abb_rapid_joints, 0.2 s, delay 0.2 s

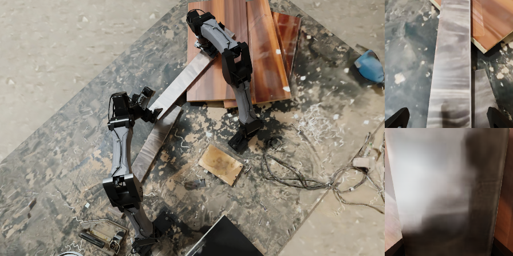R joints -17 133 115 -73 18 70, 409 -492 60, -13 -27 -95, -99 -3 14, 79. L joints -36 132 111 -35 37 35, 400 -94 108, 1 -74 -68, -99 -10 9, 91. Camera 61 -2 1062, 14 -14 -98, -72 -69 0
T_ROB_R: MoveAbsJ [-17.2,133.1,114.8,-73.4,18.1,70.2], vmax, fine, tool0;
T_ROB_R: g_MoveTo 78.7;
T_ROB_L: MoveAbsJ [-35.5,132.3,110.8,-34.6,37.0,34.7], vmax, fine, tool0;
T_ROB_L: g_MoveTo 91.3;

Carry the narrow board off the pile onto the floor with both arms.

T_ROB_R: MoveAbsJ [-17.2,133.4,114.6,-73.4,17.9,70.1], vmax, fine, tool0;
T_ROB_R: g_MoveTo 72.3;
T_ROB_L: MoveAbsJ [-36.4,134.0,108.1,-30.1,37.3,36.0], vmax, fine, tool0;
T_ROB_L: g_MoveTo 92.0;
